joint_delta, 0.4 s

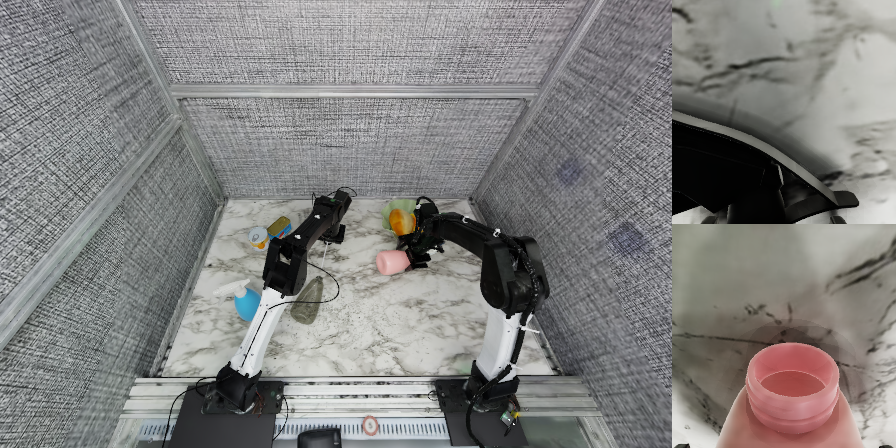R joints 9 118 85 -48 -18 84, 406 -183 39, 9 32 -94, -95 -26 -18, 80. L joints -26 154 143 -69 -7 -16, 504 86 18, 20 6 -98, -16 -98 -9, 47. Camera -55 65 796, 64 0 -77, -1 -100 0

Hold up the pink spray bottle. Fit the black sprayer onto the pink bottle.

R504503497503507508499 L505499502497503505499
